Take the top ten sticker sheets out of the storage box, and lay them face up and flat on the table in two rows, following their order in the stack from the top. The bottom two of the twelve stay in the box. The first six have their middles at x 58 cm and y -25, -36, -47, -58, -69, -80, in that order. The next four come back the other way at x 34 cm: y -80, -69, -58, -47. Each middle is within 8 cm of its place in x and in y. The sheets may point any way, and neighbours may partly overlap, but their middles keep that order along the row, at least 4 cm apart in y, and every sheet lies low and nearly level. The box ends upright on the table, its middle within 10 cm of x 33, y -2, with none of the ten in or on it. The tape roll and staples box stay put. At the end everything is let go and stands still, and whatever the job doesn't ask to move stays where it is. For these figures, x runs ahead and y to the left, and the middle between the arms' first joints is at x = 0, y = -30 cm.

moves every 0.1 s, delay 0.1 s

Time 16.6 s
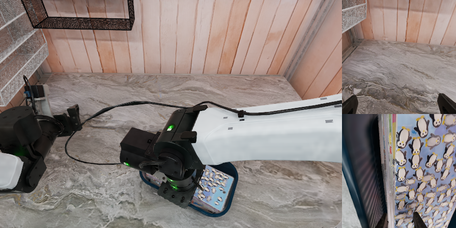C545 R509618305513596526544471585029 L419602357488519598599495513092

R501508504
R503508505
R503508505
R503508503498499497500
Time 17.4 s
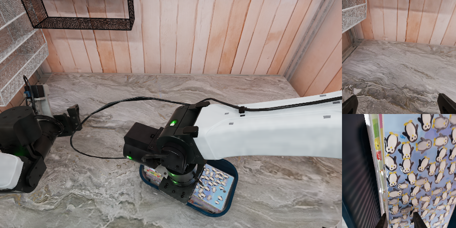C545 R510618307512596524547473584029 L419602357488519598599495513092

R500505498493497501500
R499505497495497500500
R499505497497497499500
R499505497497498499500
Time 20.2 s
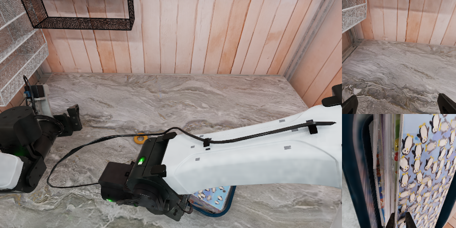C545 R509619305527583549535444575011 L419602357488519598599495513092

R502496500511504497489
R502494500507504500489
R502491500503503500492
R502488499502501500493
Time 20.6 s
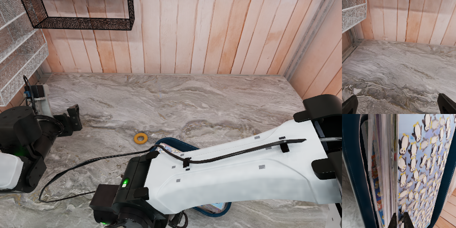C545 R508619305531575558534434567007 L419602357488519598599495513092

R502484499502501499493
R502480500
R503472503504500499494
R505467506505500498494
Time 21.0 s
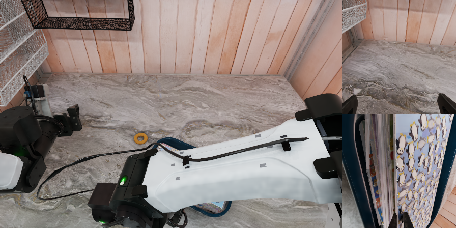C545 R508617305532576557534434567006 L419602357488519598599495513092

R508460511507500498494
R510454515508500498495
R510453517509499499495
R511451519509499499495
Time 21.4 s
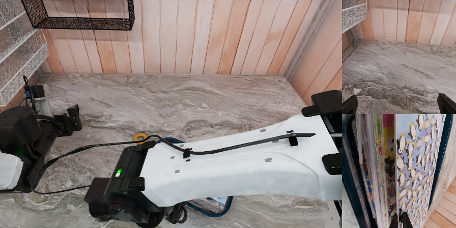C545 R509612306535575557533434567005 L419602357488519598599495513092

R509458515509498500495
R506464511508498501495
R505471508508497501495
R504473508508498502495
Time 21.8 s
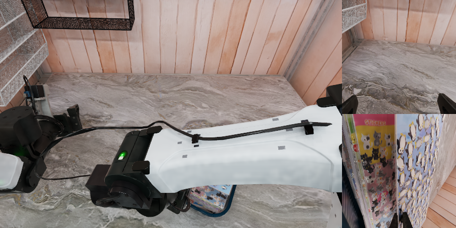C545 R511607308537573557532432566005 L419602357488519598599495513092

R503474508508498502495
R503474508508498502495
R502477507507498502495
R501484505505499502495
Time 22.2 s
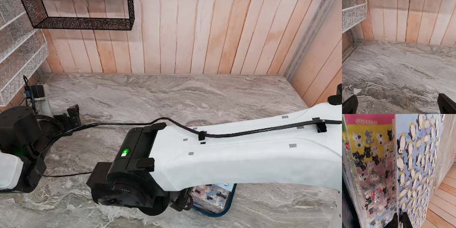C545 R511604309535572560531430564005 L419602357488519598599495513092

R500492503
hold
hold
R499502499
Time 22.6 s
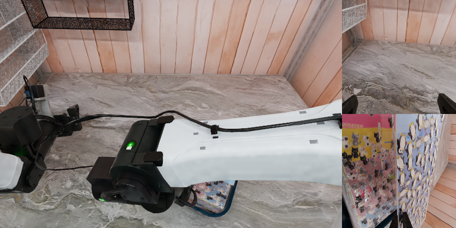C545 R512600310534570563531428562005 L419602357488519598599495513092

R499502499
R499502499
R499502500
R499502499
R499502499
R499502499
R499502500
R496504510500499500495
R494505519500497500495
R488508538500493499495
R482510552501489499495
R475512570502485499495
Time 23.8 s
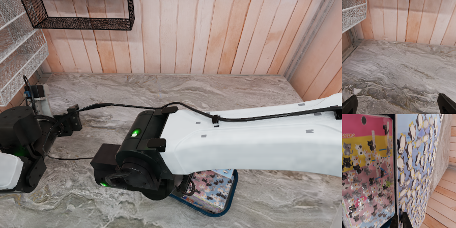C545 R511601317533571563532429563005 L419602357488519598599495513092

R468514580503481498495
R463515588504479498495
R459514591505477498495
R457513592505476499495
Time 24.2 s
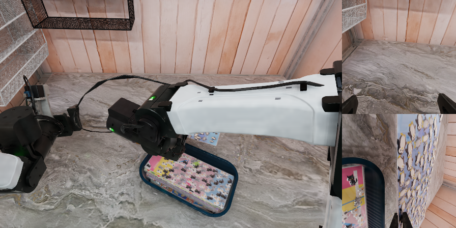C545 R506605340526570566524429566005 L419602357488519598599495513092

R456512592504475500496
R455512592504475501496
R455512592504475501496
R457520586503476501496
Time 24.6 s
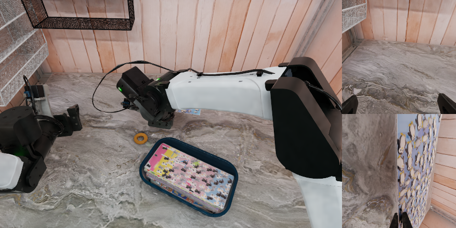C545 R497610369516568572511427567005 L419602357488519598599495513092

R460526580503477500496
R469538557502481500496
R476546538501485500496
R482542520501489501496
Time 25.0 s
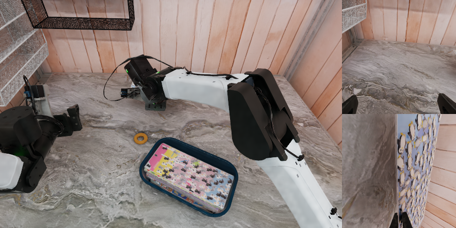C545 R490619392506567574501426567005 L419602357488519598599495513092

R483532515502492503496
R483515510503494504536
R485504508504495505536
R486500506504496505525
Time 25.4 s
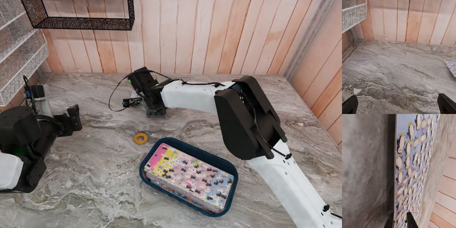C545 R489629394504568573496427568026 L419602357488519598599495513092

R488501506503496504500
R490502505502496503500
R491503504502496503500
R490503504502496503500
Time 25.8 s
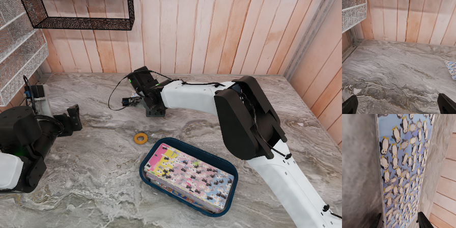C545 R488628395502567574497426567039 L419602357488519598599495513092

R492504503501497503500
R495506502
R498507500
R500507499
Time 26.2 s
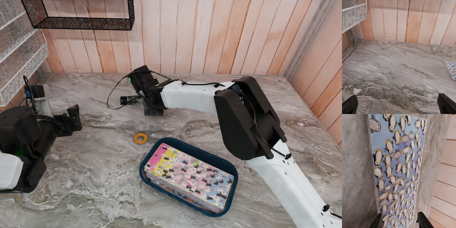C545 R485628396498566575497425566039 L419602357488519598599495513092

R501504499
hold
R501501499
R501502499
R501501499
R502502499
R502501499
R502501499
hold
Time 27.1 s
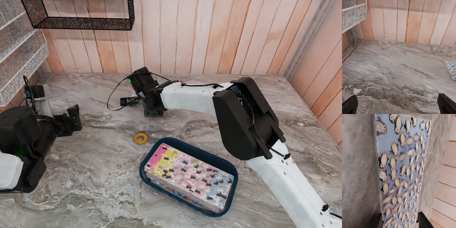C545 R485629396498566575497425566039 L419602357488519598599495513092

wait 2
R501492492
R501483484
R503465476
R502447470
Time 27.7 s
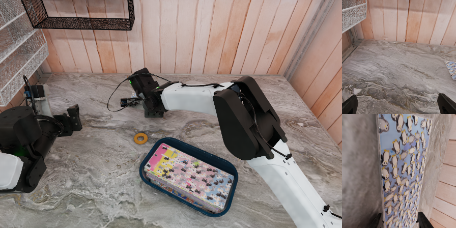C545 R486629394498566575496425566039 L419602357488519598599495513092

R503431458498503502500
R505419450498506504500
R514432434494512506500
R521452423489515506500
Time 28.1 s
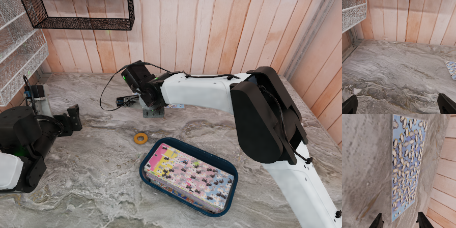C545 R486616381500570571496429570039 L419602357488519598599495513092

R528476414485518505500
R531489411482520504500
R532491410482521504496
R531487410482521506500
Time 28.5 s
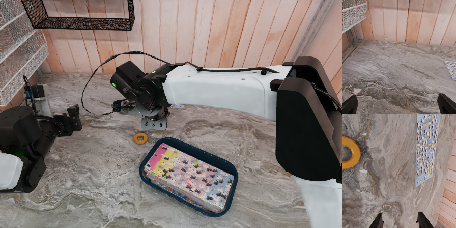C545 R492609356507580560508440580038 L419602357488519598599495513092

R531484409483521507500
R531483409482521507500
R530485411482521507500
R529487413482521506500
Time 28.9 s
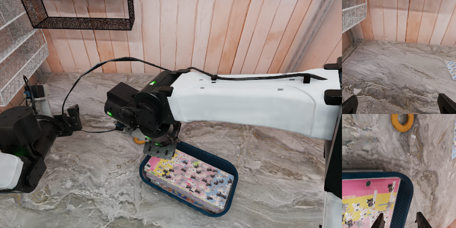C545 R499608329512589544524454586036 L419602357488519598599495513092

R526495428485519505500
R523500441487516504500
R517507465491512503500
R512510482495508502500
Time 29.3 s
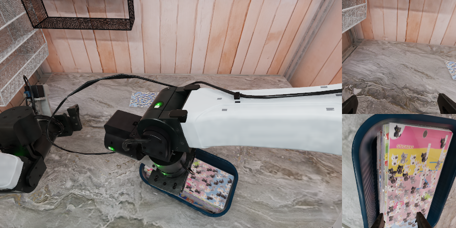C545 R505609307514595529537468587036 L419602357488519598599495513092

R506503493498505503500
R501496497500503504500
R499491499500502504500
R499490499500502503500
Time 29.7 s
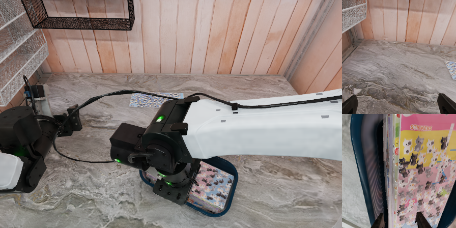C545 R508613305516595525541470586036 L419602357488519598599495513092

R501490498500502503500
R501489498500501503500
R501490499
R501491499
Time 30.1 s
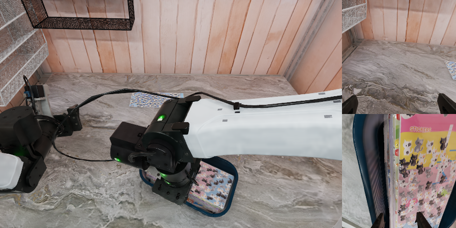C545 R507613304515596525542471586036 L419602357488519598599495513092

R501495499
R502499499
hold
hold
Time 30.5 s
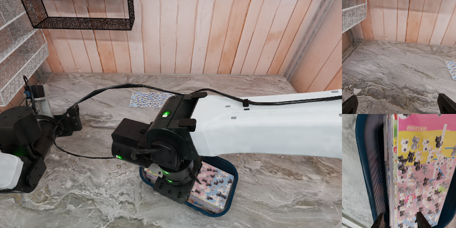C545 R508611304514596525543472586036 L419602357488519598599495513092

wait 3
R501507501500501499500
R502514502
R504522503500502498500
R505530503
R504530504
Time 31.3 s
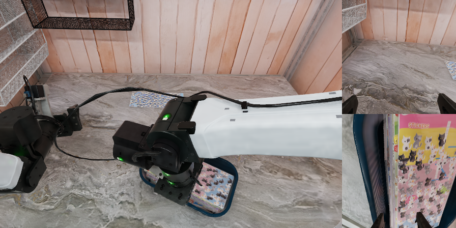C545 R508613304514596524543472586036 L419602357488519598599495513092

R501528504
R499521504
R499517504
R501514505
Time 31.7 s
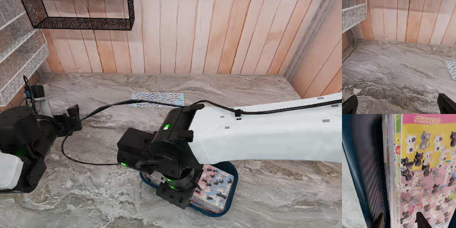C545 R509617304514596525544472585036 L419602357488519598599495513092

R504514506
R506514507
R507513507499500497500
R506513505499499497500
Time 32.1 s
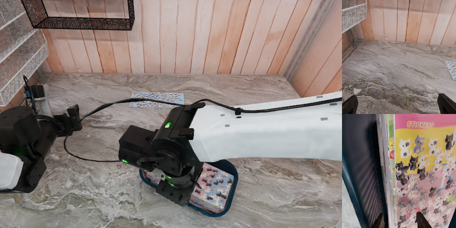C545 R509618306514596525546472584036 L419602357488519598599495513092

R504512503499499497500
R503511501495498499500
R503510501490498502500
R502510501491498502500
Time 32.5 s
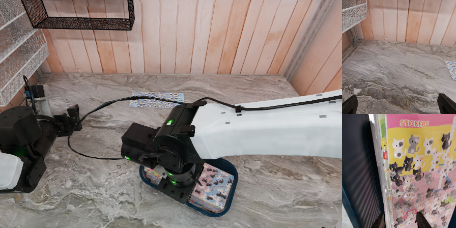C545 R510618307513596523546474585036 L419602357488519598599495513092

R501509500494498501500
R499508497496497500500
R499507498498497500500
R499507499498497500500
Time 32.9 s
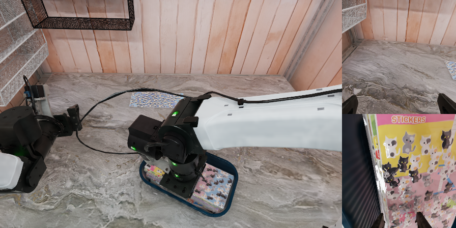C545 R511619308512598517548479585036 L419602357488519598599495513092

R499507499
R500507499
R501506499
R501505500
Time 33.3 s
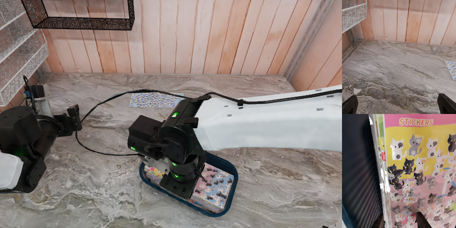C545 R510619307511598516546480587036 L419602357488519598599495513092

R501504500
R501504499
R501504499
R501504499
R501503500
R501503499
R501503499
R501503499
R501503500
R501503500
R501503500
R500503498503500497488
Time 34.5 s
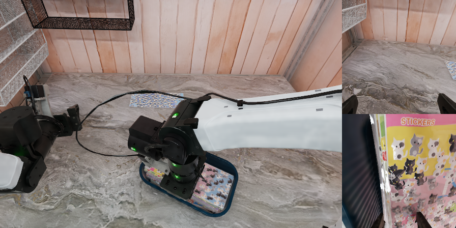C545 R510619307511598516545480587036 L419602357488519598599495513092

R499503496506500495488
R498503495510501493487
R499503495512502492493
R499503496514503491491
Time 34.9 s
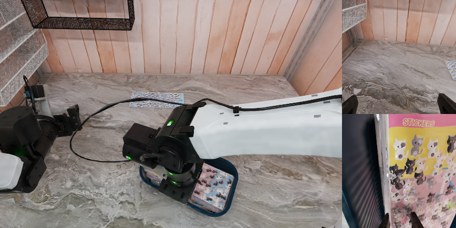C545 R510619307514596524542472586022 L419602357488519598599495513092

R500503496516503491494
R500503496518503490493
R500503497520503489495
R501500498518504490500
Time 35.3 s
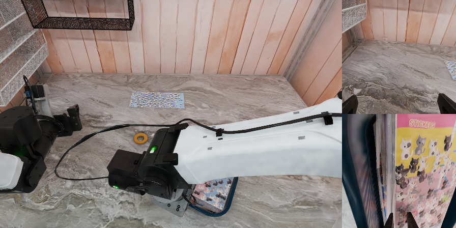C545 R509620306522588542537452579014 L419602357488519598599495513092

R501497499515504492500
R501496498511505494487
R501494498509504495488
R500491498506503497491
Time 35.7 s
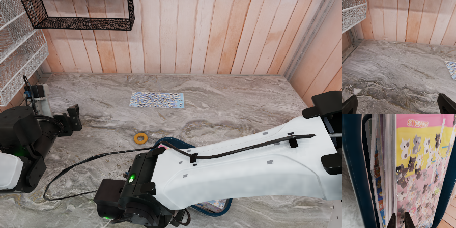C545 R509619305530577556533437570008 L419602357488519598599495513092

R501488498503502498492
R501483498501502499493
R501478498502501499493
R502471501503501499493
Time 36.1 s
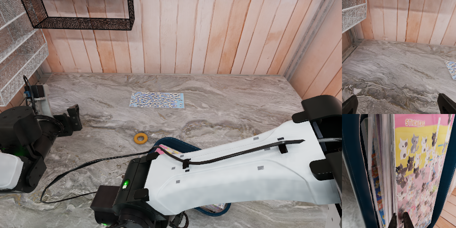C545 R509619305532575558533434567007 L419602357488519598599495513092

R503465503504501499493
R506457509505501499494
R508450514507501499494
R509447516507501500495
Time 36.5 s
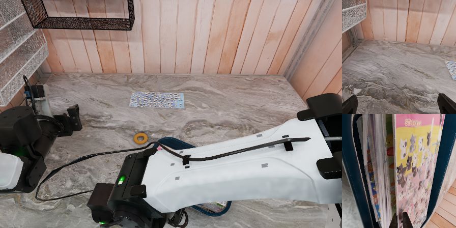C545 R509615305534574558532433567006 L419602357488519598599495513092

R510446518508500500495
R508455515507500500495
R507464510507499500495
R505471507506499500495
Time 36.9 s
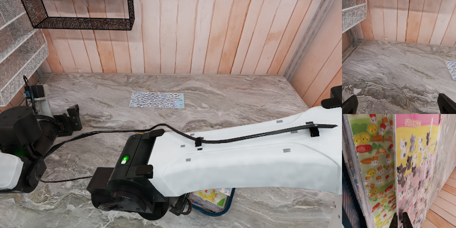C545 R510608308535573559532432565005 L419602357488519598599495513092

R504473506506499501495
R503474506505499501495
R503474506505499501495
R502477505505499502495
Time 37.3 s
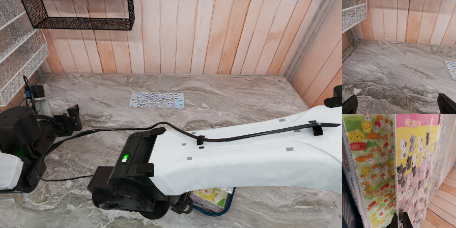C545 R511606309535572560531430565005 L419602357488519598599495513092

R501484504504500501495
R501493502
hold
R500503500
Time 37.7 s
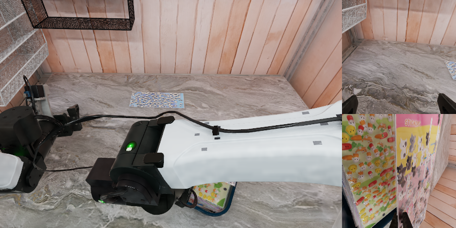C545 R511600310534570563531428562005 L419602357488519598599495513092

R499504500
R499504500
R499504500
R499504500
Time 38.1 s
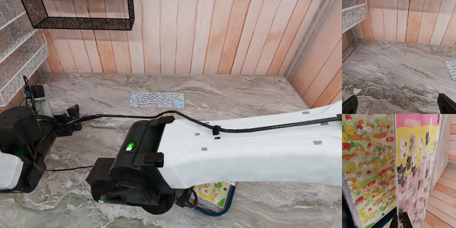C545 R512600310534570563532428562005 L419602357488519598599495513092

R499504500
R499504500
R499503500
R499502500
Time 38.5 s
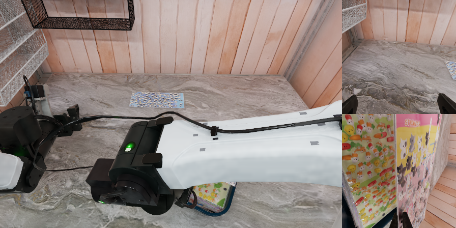C545 R512600310534569563532428562005 L419602357488519598599495513092

hold
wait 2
R499502510
R499503520500499500495
R498506538500497500495
